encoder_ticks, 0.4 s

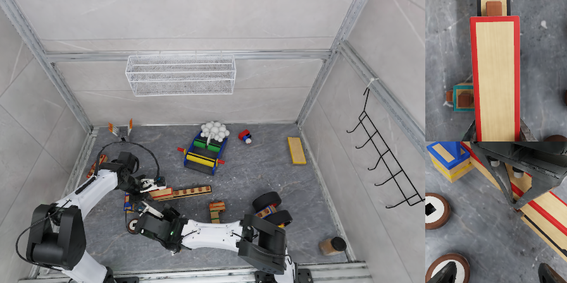R joints 73 114 79 -18 28 10, 222 143 82, 60 35 -71, 71 -65 28, 75. L joints -10 97 66 -52 24 72, 309 185 74, 5 -42 -91, -99 -12 0, 31. Camera -67 -30 912, 61 -4 -79, -5 -100 2
2879,3344,2943,1839,2372,2157,75,1938,3157,2802,1456,2317,2872,31

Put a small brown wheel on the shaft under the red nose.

2885,3383,2972,1901,2390,2127,77,1936,3154,2808,1433,2322,2881,0
